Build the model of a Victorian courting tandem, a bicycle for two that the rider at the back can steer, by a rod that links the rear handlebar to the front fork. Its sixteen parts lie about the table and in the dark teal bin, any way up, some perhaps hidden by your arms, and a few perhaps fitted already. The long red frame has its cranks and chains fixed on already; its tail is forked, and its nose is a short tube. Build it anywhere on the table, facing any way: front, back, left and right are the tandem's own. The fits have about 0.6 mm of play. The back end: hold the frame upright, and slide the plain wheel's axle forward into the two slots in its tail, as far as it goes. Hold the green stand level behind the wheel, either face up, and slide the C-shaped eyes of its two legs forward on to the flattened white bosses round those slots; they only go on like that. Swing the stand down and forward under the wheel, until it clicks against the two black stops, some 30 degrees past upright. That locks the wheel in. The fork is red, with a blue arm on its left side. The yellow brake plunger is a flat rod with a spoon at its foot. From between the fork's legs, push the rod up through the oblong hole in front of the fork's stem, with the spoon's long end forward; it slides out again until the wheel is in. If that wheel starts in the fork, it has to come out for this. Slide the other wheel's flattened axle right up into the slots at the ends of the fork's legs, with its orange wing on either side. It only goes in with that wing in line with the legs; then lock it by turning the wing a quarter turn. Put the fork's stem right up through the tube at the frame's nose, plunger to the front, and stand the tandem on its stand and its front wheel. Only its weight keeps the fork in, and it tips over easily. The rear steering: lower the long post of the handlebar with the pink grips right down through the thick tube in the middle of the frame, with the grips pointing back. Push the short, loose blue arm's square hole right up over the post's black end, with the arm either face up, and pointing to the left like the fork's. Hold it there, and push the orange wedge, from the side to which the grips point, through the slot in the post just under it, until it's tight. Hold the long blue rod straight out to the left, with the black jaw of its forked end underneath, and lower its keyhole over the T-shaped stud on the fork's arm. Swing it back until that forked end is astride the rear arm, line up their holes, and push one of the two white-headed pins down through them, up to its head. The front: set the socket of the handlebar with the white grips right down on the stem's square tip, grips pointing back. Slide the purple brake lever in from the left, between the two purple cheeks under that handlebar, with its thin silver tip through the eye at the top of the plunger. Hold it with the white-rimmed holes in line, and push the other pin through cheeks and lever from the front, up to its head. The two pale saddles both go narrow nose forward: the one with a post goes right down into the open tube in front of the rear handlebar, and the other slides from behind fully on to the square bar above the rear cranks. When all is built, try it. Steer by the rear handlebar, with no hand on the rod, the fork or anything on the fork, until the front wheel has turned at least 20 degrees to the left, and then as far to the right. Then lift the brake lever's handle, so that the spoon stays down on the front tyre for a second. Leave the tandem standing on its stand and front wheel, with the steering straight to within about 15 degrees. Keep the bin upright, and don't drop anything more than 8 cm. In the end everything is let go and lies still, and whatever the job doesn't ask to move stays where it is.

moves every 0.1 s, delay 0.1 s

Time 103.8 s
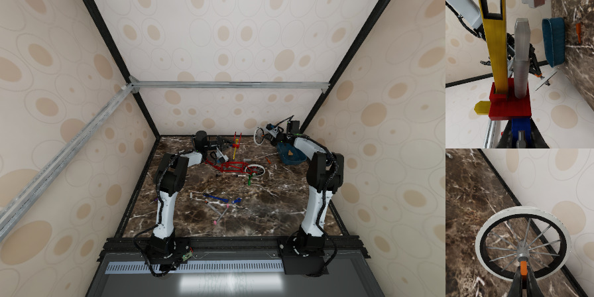C550 R566662411433547557547468582006 L517650383599499515497597526013

R493495511509496501495
R494497509508497501495
R495498509507498501495
R495498509506498501495
